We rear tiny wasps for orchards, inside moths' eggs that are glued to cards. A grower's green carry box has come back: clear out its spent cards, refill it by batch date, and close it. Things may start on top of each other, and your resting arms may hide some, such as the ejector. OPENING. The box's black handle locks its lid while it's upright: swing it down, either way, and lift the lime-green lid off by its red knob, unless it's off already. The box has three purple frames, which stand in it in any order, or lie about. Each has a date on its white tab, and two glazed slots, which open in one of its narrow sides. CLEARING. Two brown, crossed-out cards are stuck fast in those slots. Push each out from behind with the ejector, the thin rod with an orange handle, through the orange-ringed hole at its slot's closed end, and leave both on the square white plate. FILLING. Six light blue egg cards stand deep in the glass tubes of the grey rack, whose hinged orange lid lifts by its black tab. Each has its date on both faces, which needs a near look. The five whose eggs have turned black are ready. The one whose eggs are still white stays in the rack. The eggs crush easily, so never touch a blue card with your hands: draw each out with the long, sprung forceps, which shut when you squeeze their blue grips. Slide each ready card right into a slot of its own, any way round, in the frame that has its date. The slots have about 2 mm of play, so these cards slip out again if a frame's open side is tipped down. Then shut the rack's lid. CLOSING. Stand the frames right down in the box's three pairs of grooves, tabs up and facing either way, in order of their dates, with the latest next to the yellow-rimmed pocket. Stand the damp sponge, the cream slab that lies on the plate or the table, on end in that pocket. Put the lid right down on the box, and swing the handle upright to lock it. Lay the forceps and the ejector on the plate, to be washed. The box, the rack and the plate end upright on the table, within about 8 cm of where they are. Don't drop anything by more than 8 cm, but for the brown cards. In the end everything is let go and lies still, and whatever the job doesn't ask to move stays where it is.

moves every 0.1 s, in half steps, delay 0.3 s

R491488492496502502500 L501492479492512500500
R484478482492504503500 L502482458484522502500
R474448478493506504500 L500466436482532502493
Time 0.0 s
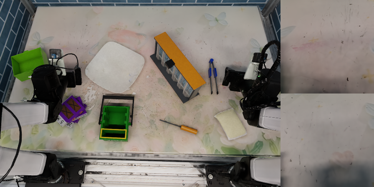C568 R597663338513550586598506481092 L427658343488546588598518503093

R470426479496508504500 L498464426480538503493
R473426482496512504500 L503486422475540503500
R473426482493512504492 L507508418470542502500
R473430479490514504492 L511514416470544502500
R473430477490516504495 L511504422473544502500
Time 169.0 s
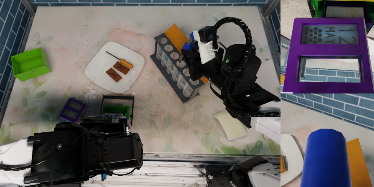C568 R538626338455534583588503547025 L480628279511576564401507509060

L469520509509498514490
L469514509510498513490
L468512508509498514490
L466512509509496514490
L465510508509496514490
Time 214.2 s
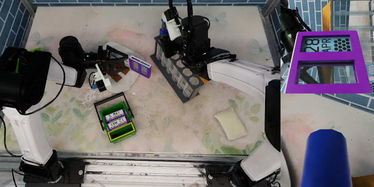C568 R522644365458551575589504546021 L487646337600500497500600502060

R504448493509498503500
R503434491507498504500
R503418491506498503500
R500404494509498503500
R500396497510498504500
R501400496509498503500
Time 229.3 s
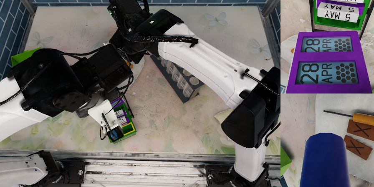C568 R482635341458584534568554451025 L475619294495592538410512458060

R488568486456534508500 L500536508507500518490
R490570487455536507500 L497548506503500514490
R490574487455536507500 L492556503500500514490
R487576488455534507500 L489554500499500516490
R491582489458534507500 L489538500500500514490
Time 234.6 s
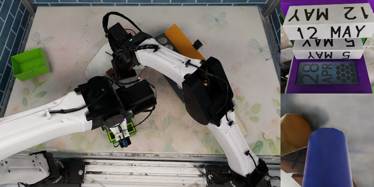C568 R475672339459591508528520406025 L476640294480588544408498462060

L501520501
L501522501
L501524501
L503522503
L503524503
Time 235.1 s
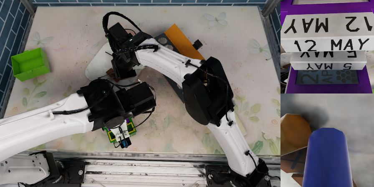C568 R475672339459591508528520406025 L476642294481588544408499462060

L503524503
L500524503
L501526501
L501528501
L501526501
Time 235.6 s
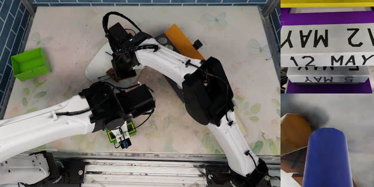C568 R475672339459591508528521406025 L476645294481588544408499462060

L501528501
L501528501
L501526501
L499526501
L497528500
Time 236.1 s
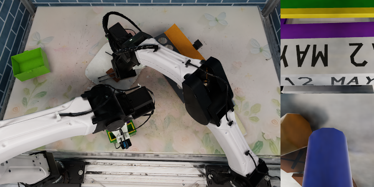C568 R475672339459591508528521406025 L476648294481588545408499462060

L496528499500500503490
L497522500
L499516501
L497514500
L497514500
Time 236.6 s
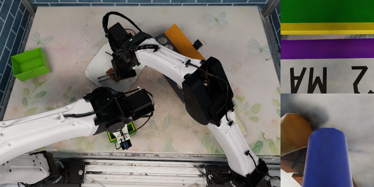C568 R475672339459591508528521406025 L476651294481587545407500462060

L496514499
L496514499
L496512499
L496512499
L496512499
L496512499
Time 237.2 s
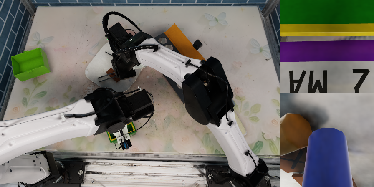C568 R475672339459591508528521406025 L476651294481587545407500462060

R500498500500500500515 L496512499497500503523
R500498500500500500515 L496512499497500503523
R500500500500500500509 L496512499497500503521
hold
L500496500
L500496500
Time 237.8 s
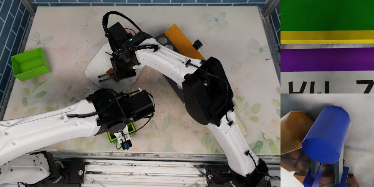C568 R475672340459591508528521406039 L476653294480587545407498462081

L501496499
L501496499
L501496499
L500496500
L501496499
R506484494497500497500 L493474493497500503500
R510466490496500496500 L484452490494500506500
R507442493 L489428495497498503500
R507426496499500499500 L493416499500496497500
R520422485504496498500 L489432506504486490500
R535430470510492496500 L480452512508476486500
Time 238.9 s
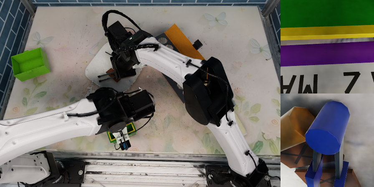C568 R475669340459591508528520406040 L476648294479587544407496462081

R554428452513490493500 L469472515510468484500
R560412449520488494500 L469480518511466483500
R557406458524488498500 L469482520512466481500
R556414459527486498500 L468486519514466483500
R556428456525484497500 L468492519514466483500
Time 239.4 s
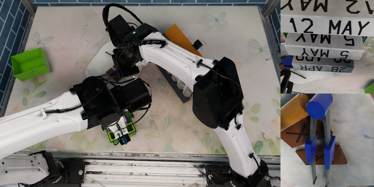C568 R482659334462592508532521407040 L473639296480587545412505452081

R558438454524484492500 L468494519514468483500
R561438453527482492500 L465494525515462481500
R563438452528480491500 L461492529518458478500
R546452467524484492500 L472492523517468483500
R547454471527482492500 L475494523515470484500
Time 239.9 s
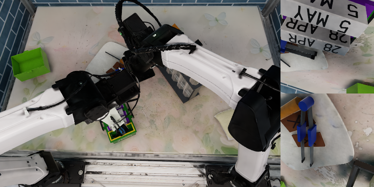C568 R493647325463592516539531413040 L467637299479587545424515436081

R554460466528480491500 L476494522515470484500
R566462458528480488500 L474494525515468484500
R570448459532478489500 L469494526517466483500
R570444462537476491500 L469494526518466481500
R564456465534476488500 L472494526518468481500
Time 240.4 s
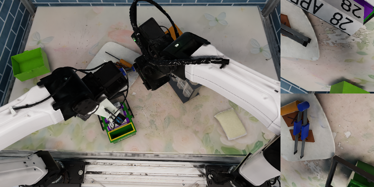C568 R504640317465591523549539422040 L461637303477586546440525424081

R569462466535476487496 L471494527518466481500
R571466469536474485500 L469492529519462480500
R563476472531478485500 L475494526518466481500
R563472475535476487476 L472494529519464480478
R567472476536474485476 L468494530521460478478
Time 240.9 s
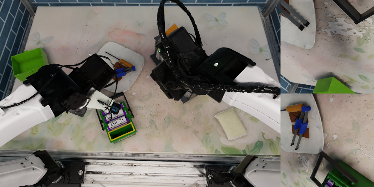C568 R516632309465587535562549438037 L455636306475585547458534416081

R579478473541470484474 L461494535522456477473
R582472476546468483487 L461494535524454475484
R579476479548466482500 L463494536525454474491
R570480482548464482500 L463494536526452473500
R565486487548462482500 L463494539525452471500
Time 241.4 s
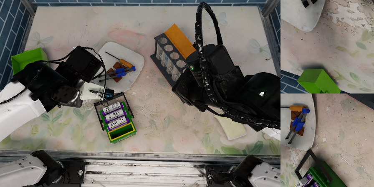C568 R530626302464581546573555460000 L447636311472584547483544412046

R556490488548460482500 L463494539525452471500
R549492489548456485500 L465494539525454471500
R541492489549454486500 L467496537525454471500
R535494495552452486500 L467498537525454471500
R528496497552450486500 L467500540526454470500
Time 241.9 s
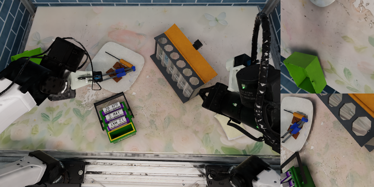C568 R546625299462571560583555488000 L438635316468582547514553416046

R526498502555448486500 L467502540525454471500
R521496504558448486500 L465504542525454471500
R519504510558446483500 L467504543525454471500
R514502511560446480500 L466504545525454471500
R516506518565446479500 L466502545526454473500
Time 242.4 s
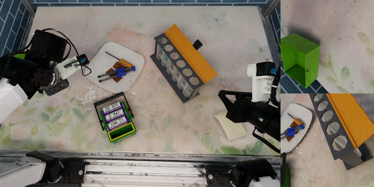C568 R560627300457557570587547514000 L429635321466582546544557431046

R517512525563448477500 L466500547526452473500
R515524534563452477500 L466498550529452473500
R514528538563454477500 L464494552529452473500
R505536544558460480500 L467488554531456474500
R501536551553464482500 L470482554531460477500
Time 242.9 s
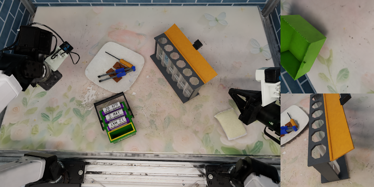C568 R569633305449544574586530542000 L421638325463583541569554452046

R497534550549470483500 L476484551529466481500
R494532552548476485500 L474486550528464480500
R490528554546478486500 L470488552528462480500
R487514546539482488500 L473486549526468481500
R484500540530486492500 L471488550529464481500
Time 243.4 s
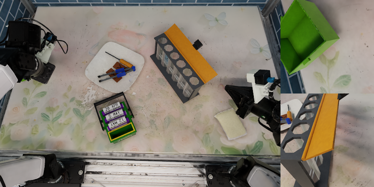C568 R572648315439534572579517559000 L414639330462584539583549475046

R478488534524490495500 L468490550529462481500
R481490523514494500500 L476488549527468484500
R482492524507498501500 L473490546524472487500
R488488524 L475490543522476488500
R485492524 L473490543521478490500
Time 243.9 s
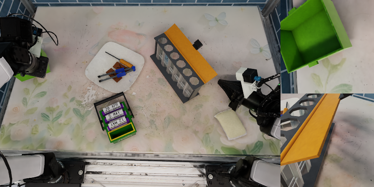C568 R569653323434528570574506567000 L407640334462585537591542497046

R491492521 L478490540518482493500
R492490523 L487488537517488494500
R491488521503500503500 L492484534517492497500
R488490521 L495482531516494498500
R486490520 L495482531516496498500
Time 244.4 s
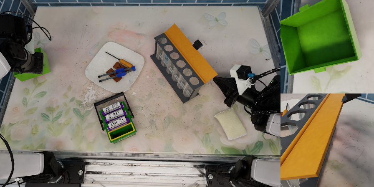C568 R566653326434528570574505567000 L403642336462586535592538509046

R488492519501498501500 L495484531516496498500
R492490514 L495484528514496500500
R497490511 L495486526513496498500
R497492506 L498490517508498500500
R497494503 L499496510
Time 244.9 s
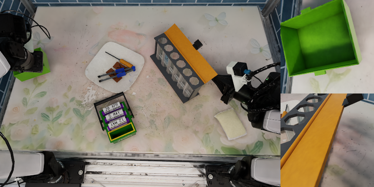C568 R564653329434528569573505568000 L403641338462585537592537511046

R497494503
R497494503
R497494503
R497494503
R499496501
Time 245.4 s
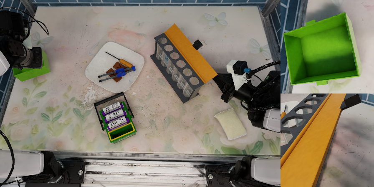C568 R564653329434528570573505568000 L403640340462583540592536514046

hold
hold
hold
hold
R494494492492502500500
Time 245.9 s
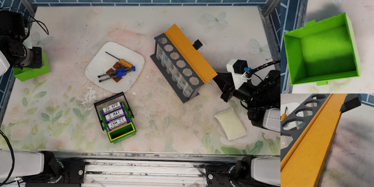C568 R564652329433527570573505568000 L403640340462583540592536514046

R488490486483502498500
R486476483481502493500
R486468483480504489500
R484474479476504485500
R481484474471504481500
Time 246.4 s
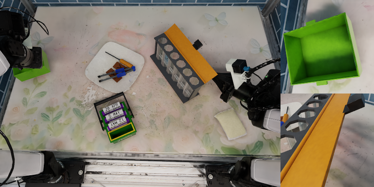C568 R562649329433529569573507568000 L403640340462583540592536514046

R475494468468504478500
R471502464467504477500
R470512462468504475500
R470516462471506475500
R475524465474506475500
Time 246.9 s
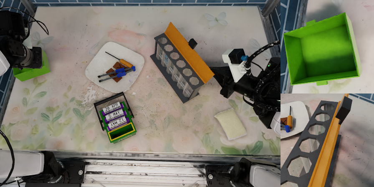C568 R557640327437542566574505567000 L403640340462583540592536514046

R481526471477506478500
R491524478480508481500
R497520483484508485500
R498516487490506487500
R498512490493504490500
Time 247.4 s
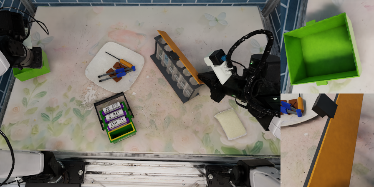C568 R549643321443558558574504568000 L403640340462583540592536514046

R496510493494502492500
R493508493493500493500
R494506494493500493500
R498504496494502494500
R504504496
